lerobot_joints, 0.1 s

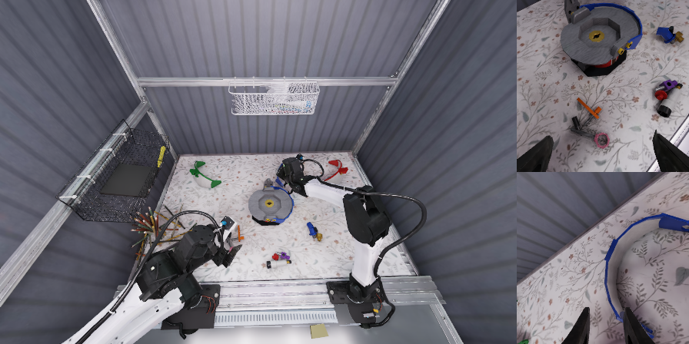R joints 28 117 79 1 17 52, 516 -81 108, 82 12 -57, -26 -80 -54, 31. L joints -46 31 38 -48 -2 -1, 153 158 173, 55 -50 -66, -68 -73 -2, 89. Camera -59 56 792, 64 -1 -77, -2 -100 -1
{"right_j1.pos": 28.0, "right_j2.pos": 116.6, "right_j3.pos": 79.2, "right_j4.pos": 0.9, "right_j5.pos": 16.9, "right_j6.pos": 52.1, "right_grip.pos": 34, "left_j1.pos": -45.8, "left_j2.pos": 31.4, "left_j3.pos": 37.6, "left_j4.pos": -48.0, "left_j5.pos": -1.9, "left_j6.pos": -1.1, "left_grip.pos": 99}

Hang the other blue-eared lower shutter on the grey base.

{"right_j1.pos": 27.1, "right_j2.pos": 119.1, "right_j3.pos": 82.6, "right_j4.pos": 0.5, "right_j5.pos": 18.3, "right_j6.pos": 54.0, "right_grip.pos": 34, "left_j1.pos": -45.3, "left_j2.pos": 30.3, "left_j3.pos": 36.6, "left_j4.pos": -45.8, "left_j5.pos": -0.5, "left_j6.pos": -1.3, "left_grip.pos": 100}
